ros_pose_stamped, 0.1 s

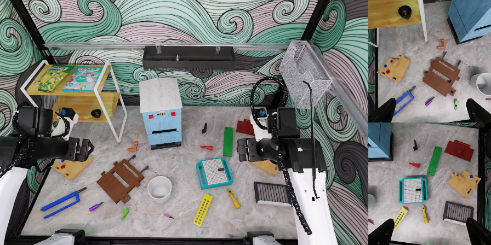R 254 -285 316, 58 8 -81, 14 -99 0, 92. L 252 284 317, 58 -8 -81, -14 -99 0, 92. Camera -124 -68 885, 65 1 -76, 1 -100 0
right_pose: {position: {x: 0.2543, y: -0.2845, z: 0.3162}, orientation: {x: -0.950, y: -0.067, z: -0.305, w: 0.021}}
right_gripper: {position: 0.0924}
left_pose: {position: {x: 0.2524, y: 0.2843, z: 0.3169}, orientation: {x: 0.949, y: -0.068, z: 0.306, w: 0.021}}
left_gripper: {position: 0.0924}

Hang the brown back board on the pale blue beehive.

right_pose: {position: {x: 0.2539, y: -0.2844, z: 0.3159}, orientation: {x: -0.950, y: -0.068, z: -0.305, w: 0.021}}
left_pose: {position: {x: 0.2541, y: 0.2837, z: 0.3153}, orientation: {x: 0.950, y: -0.064, z: 0.303, w: 0.023}}
left_gripper: {position: 0.0917}
